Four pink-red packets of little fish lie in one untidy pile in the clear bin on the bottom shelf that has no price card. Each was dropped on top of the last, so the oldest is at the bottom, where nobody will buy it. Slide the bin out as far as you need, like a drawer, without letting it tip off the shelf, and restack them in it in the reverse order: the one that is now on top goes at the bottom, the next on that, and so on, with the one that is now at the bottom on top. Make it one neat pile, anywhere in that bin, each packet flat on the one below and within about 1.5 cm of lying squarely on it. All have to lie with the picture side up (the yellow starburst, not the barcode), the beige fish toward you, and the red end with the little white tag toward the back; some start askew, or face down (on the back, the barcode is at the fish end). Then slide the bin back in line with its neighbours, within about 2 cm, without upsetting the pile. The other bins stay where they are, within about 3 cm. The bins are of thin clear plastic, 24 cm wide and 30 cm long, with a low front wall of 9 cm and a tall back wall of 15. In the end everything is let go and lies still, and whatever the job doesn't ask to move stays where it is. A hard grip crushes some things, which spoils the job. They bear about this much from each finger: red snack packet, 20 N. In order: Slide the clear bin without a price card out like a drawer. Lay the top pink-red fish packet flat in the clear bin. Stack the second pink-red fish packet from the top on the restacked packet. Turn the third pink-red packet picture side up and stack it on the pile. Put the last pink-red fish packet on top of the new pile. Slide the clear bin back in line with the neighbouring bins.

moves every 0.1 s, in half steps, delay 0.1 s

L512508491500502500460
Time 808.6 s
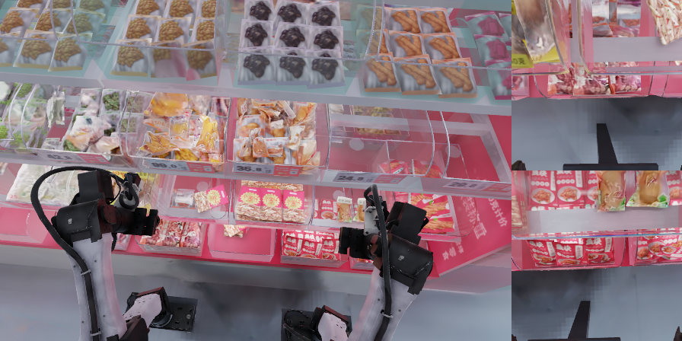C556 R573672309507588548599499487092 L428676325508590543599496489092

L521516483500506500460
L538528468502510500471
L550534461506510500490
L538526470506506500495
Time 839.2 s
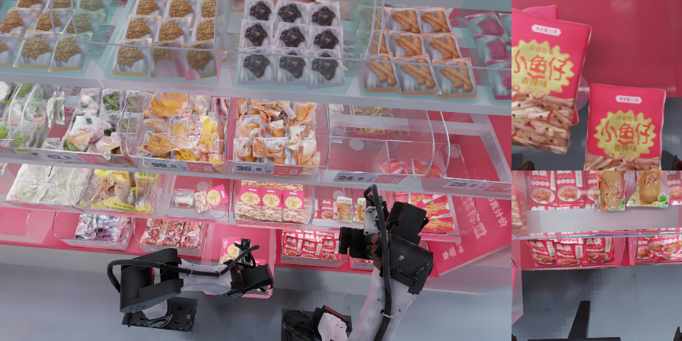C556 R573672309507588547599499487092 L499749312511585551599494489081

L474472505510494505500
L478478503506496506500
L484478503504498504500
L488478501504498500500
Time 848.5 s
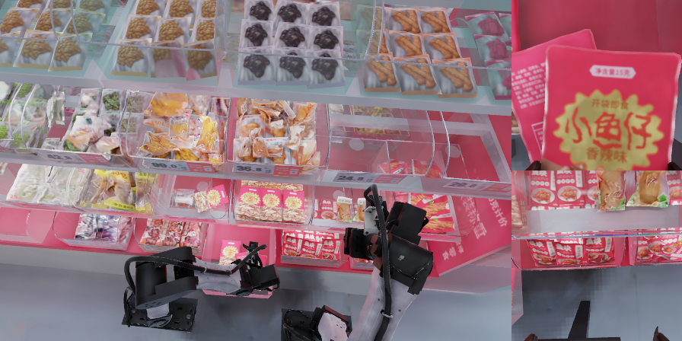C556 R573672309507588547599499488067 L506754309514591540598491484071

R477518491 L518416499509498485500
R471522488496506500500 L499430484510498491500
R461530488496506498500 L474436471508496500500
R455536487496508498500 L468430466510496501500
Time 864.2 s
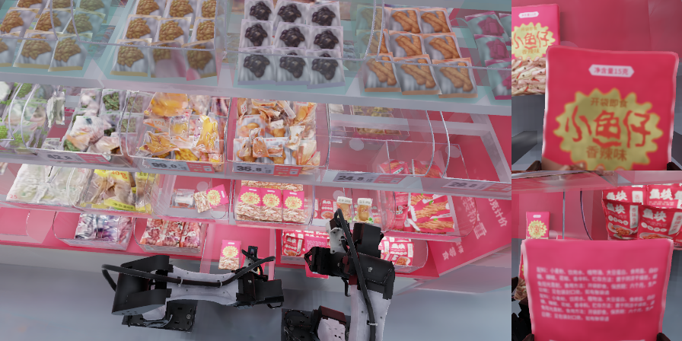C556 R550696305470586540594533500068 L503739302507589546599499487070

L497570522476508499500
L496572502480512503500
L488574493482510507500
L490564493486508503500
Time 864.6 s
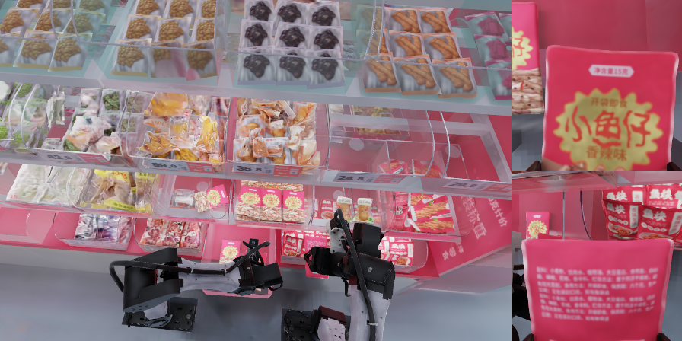C556 R550696305470586540594533500068 L506746307511592539599493487070

L488560493488506503500
L484552493488504507500
L484544495484504507500
L484538497482504507500
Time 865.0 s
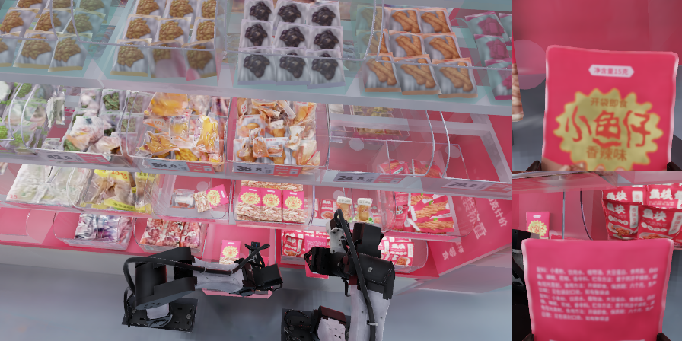C556 R550696305470586540594533500068 L507754307513593536599492486070

L484532497480504507500
L486530495480504505500
L492526494482506503500
L496524496482506503500
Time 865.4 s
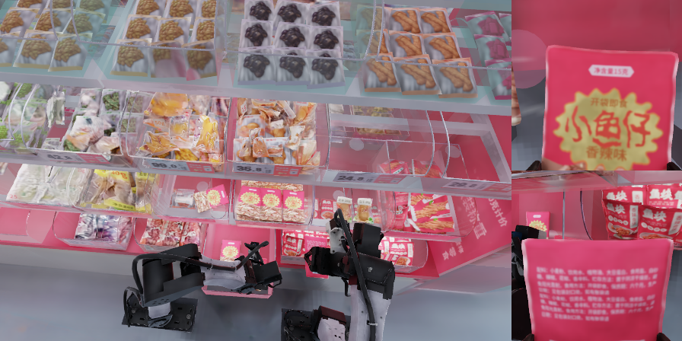C556 R550696305470586540594533500068 L506758307511595530599493486070

L496520496484506503500
L498514496486504501500
L500506498490504499500
L500504498492502498500
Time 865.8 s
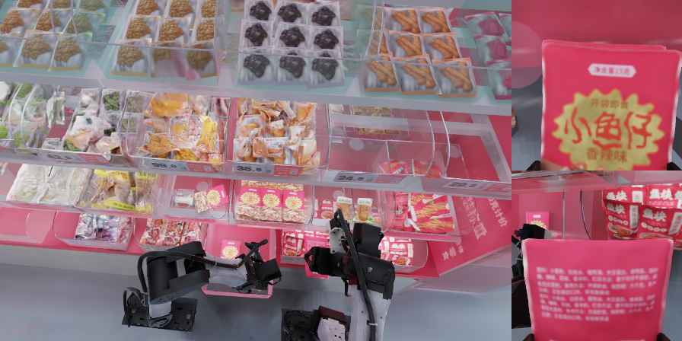C556 R550696305470586540594533500068 L505761307510596525599494485070

L500504498492502500500
L498504498492502500500
L500502500494502500514
L498500500496502500510
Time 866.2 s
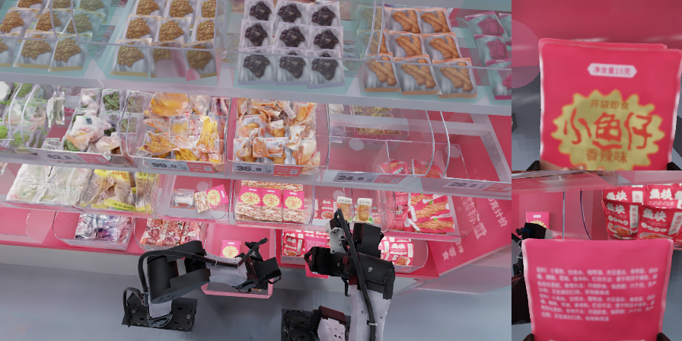C556 R550696305470586540594533500068 L506761307510597523599493485073

hold
hold
hold
hold
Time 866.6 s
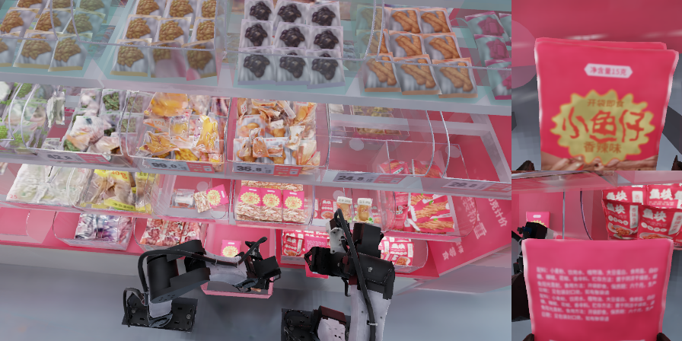C556 R550696305470586540594533500068 L506761306511597521599493485081

hold
L504488502502500498500
L510478503504500494500
L514458507506498492500
L515440511507498490500
L505418520520494493500
L492406529530490498500
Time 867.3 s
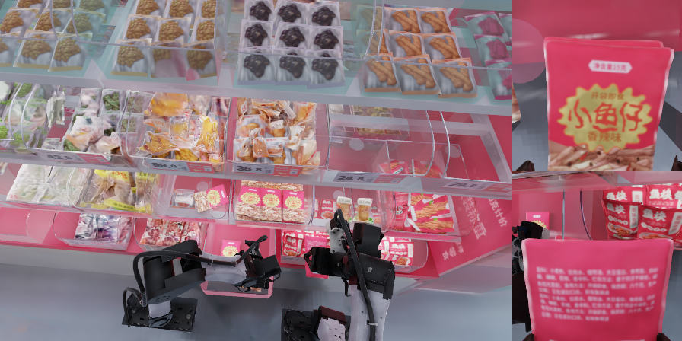C556 R550696305470586540594533499068 L505757307510597522599493485081

L474410530534486506500
L464416530537484510500
L479442521528488504500
L497462516522492497500
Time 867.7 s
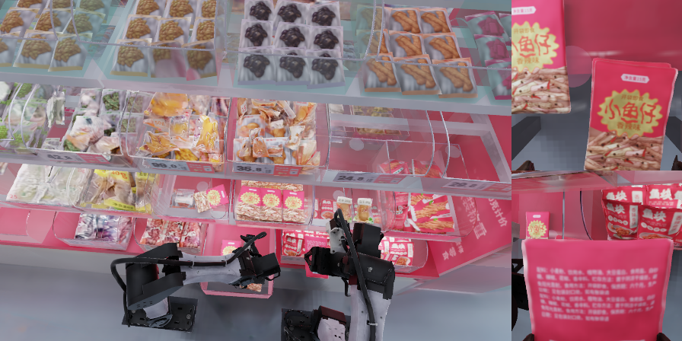C556 R550696305470586540594533499068 L499746310501594533599503489081

L507476510514496493500
L506480504510496493500
L506480502510498493500
L508480502508498494500
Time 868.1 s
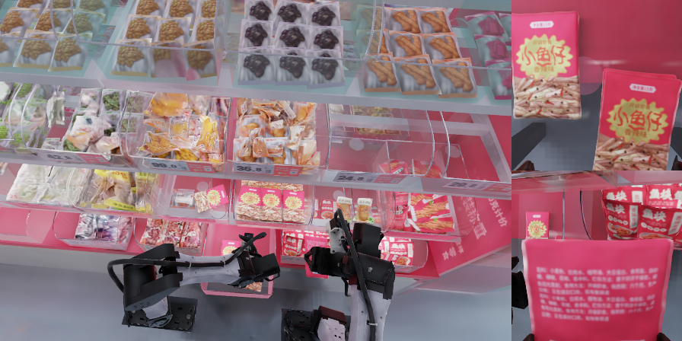C556 R550696305470586540594533499068 L498744311500593537599504491081

L506484502506498496500
L502492502
L502496500
hold
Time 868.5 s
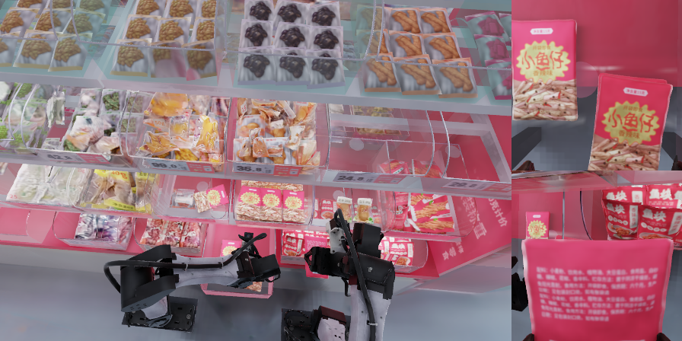C556 R550696305470586540594533499068 L499742312502592540600502492081

hold
hold
hold
L494482492499500490511
L487462485497502480511
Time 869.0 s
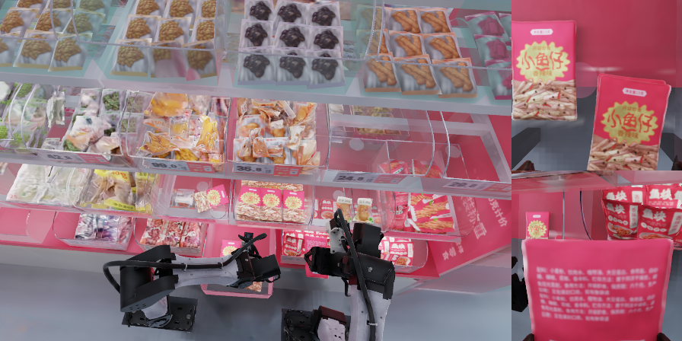C556 R550696305470586540594533499068 L500742312503591540600501492083

L472444474494502470506
L462444466490502465500
L468472470491502476500
R486496503501498510500 L471480476487502477500
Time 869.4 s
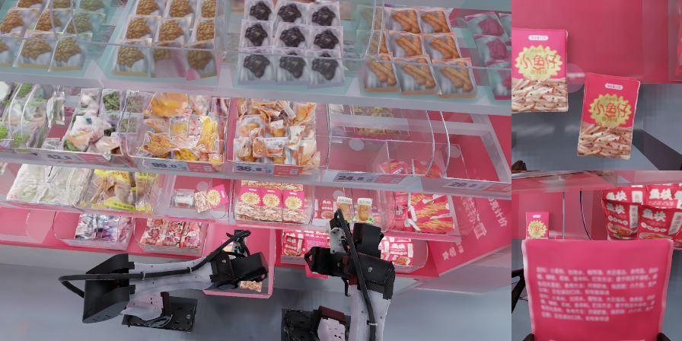C556 R550696305470586540594533499068 L497729309522588542598480491091

R472490504499498520500 L469484478485504475500
R452484503498498536500 L471474480484504467500
R436480502499498546500 L477468485486504461500
R426478500497498554500 L485474489486506461500
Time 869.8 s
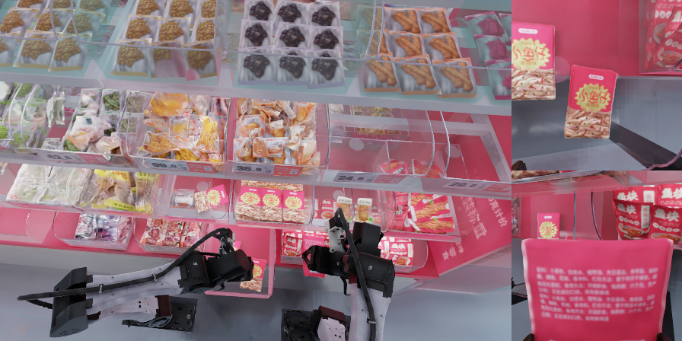C556 R547695305463584540591541499068 L494720307539583539592461492091

R420478497493498558500 L489476489486508461500
R417482493489498561500 L491476486486512461500
R417482489489498561500 L493476486488512459500
R419482485485500561500 L497476486486514459500
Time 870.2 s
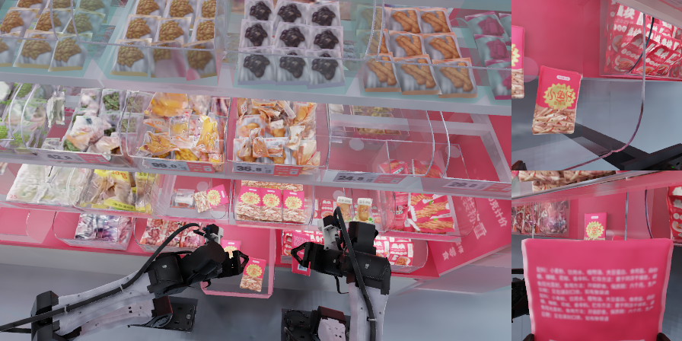C556 R537692306443572539579562500068 L491711308560571538578437495091

R421482482481502561500 L501478486486514461500
R425484480477502561500 L505478486484516461500
R427488476473504562500 L507478488484516459500
R429492480471504560500 L512480491480514459500
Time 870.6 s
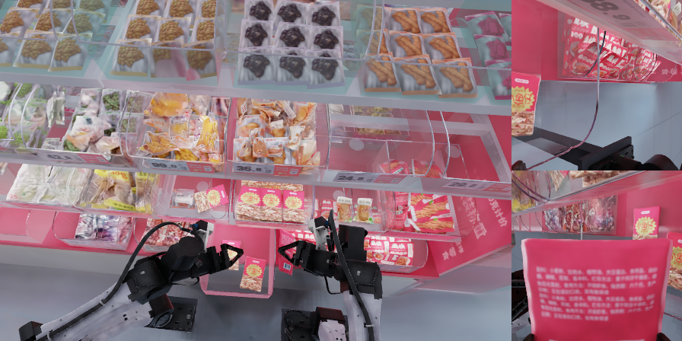C556 R526690306426556538560580499068 L490702309576553537558419496091

R431496482467504558500 L516484491478516459500
R435496490469504556500 L522484497474514461500
R438496498469504554500 L524488503472514462500
R446496499471502550500 L529480508478512461500
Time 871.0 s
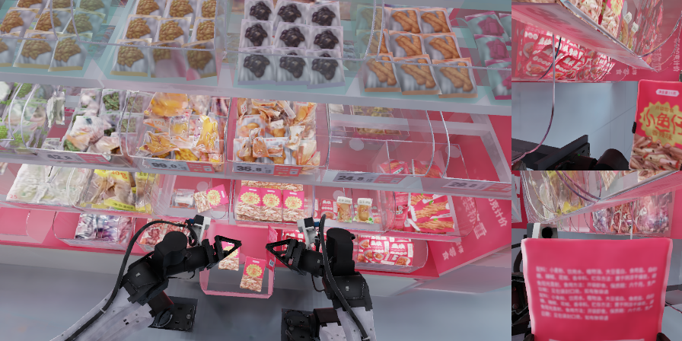C556 R515687308413532539536593502068 L492693312588533535536407498091

R456502500470502540500 L527484509480512467500
R468508504472504532500 L522488507482512473500
R482512505475506519500 L514506503483510485500
R480496507487506523500 L515492509491508480500
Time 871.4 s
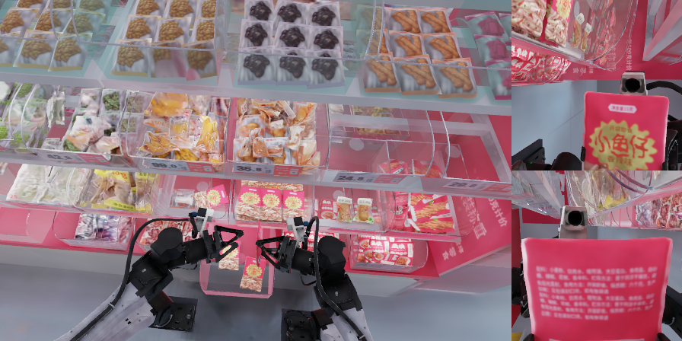C556 R508683308407514535515599500068 L496685315594514532515401499091

R471474512504506530500 L519468517498508470500
R478486507499504522500 L513484513497506478500
R493518510484506509500 L506522506486506495500
R501528512484506501500 L502538502486506503500
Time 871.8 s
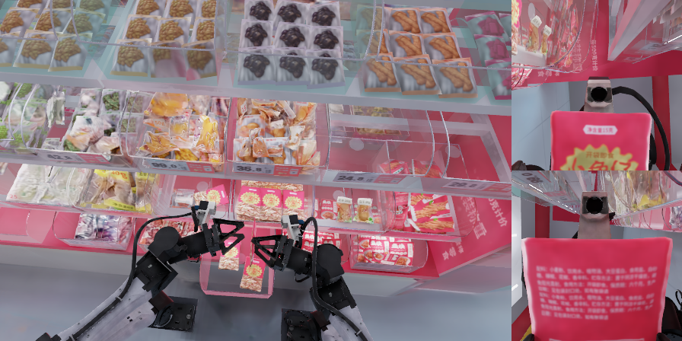C556 R504677309406499535501600506068 L498676317595497530499400495091

R500518508492504500500 L502530502492506504500
R500516506494504498500 L502530502494506504500
R500518504494502498500 L502530500494506504500
R500516504 L502524498496504504500
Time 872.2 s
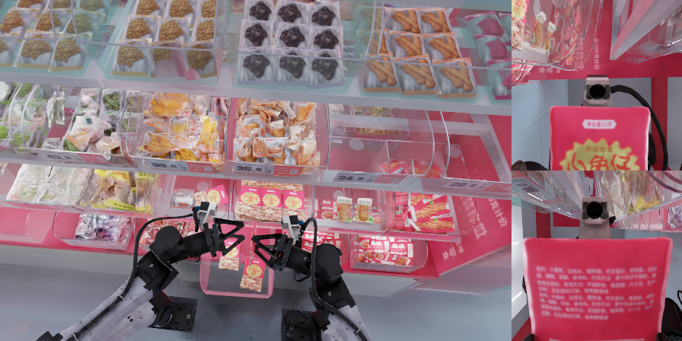C556 R504678310407499536500600502068 L498678317596499529499400499091

R498512502 L500512498
R500506500
hold
hold
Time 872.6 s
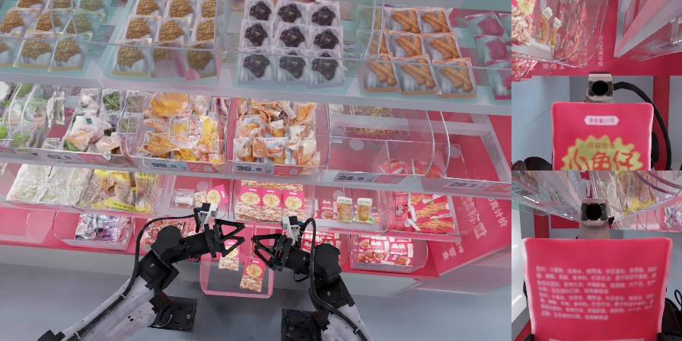C556 R504680310407501537501600500068 L498680317596500528500400500091

hold
hold
R496498496 L504502498
R490498493 L510502495504500500500
R485498491 L514502493
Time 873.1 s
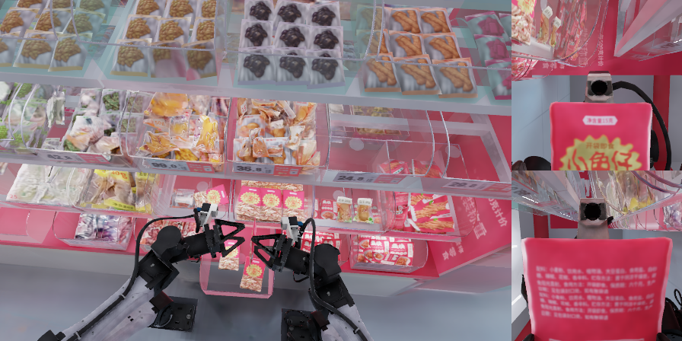C556 R503680310407501536501600499068 L498680317596500528500400500091

R488496493 L516500491
R490498497 L514498491
R490498499 L512496493506496500500
R492498498 L512496495506496500500
